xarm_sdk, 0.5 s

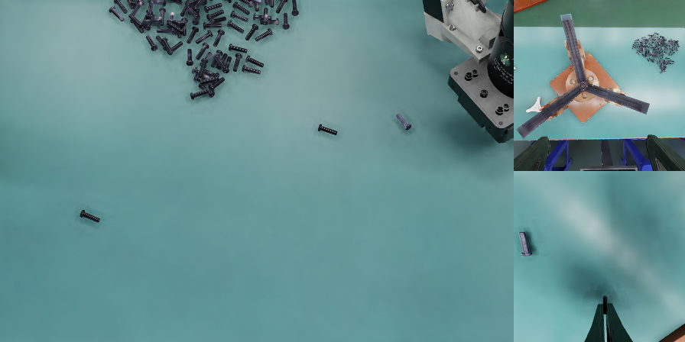R 395 -168 22, -2 -1 -100, 68 -74 0, 5. L 272 350 316, 48 -2 -88, 0 -100 2, 92. Camera -95 -25 836, 45 6 -89, 16 -99 1
right.set_servo_cartesian([395.4, -167.7, 21.8, -179.8, 1.5, 42.5])
right.set_gripper_position(47)
left.set_servo_cartesian([272.2, 350.5, 315.7, 178.4, -28.6, 1.0])
left.set_gripper_position(850)

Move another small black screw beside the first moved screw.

right.set_servo_cartesian([401.2, -162.1, 22.8, -179.7, 0.3, 45.2])
right.set_gripper_position(0)
left.set_servo_cartesian([272.3, 350.5, 315.8, 178.4, -28.7, 1.0])
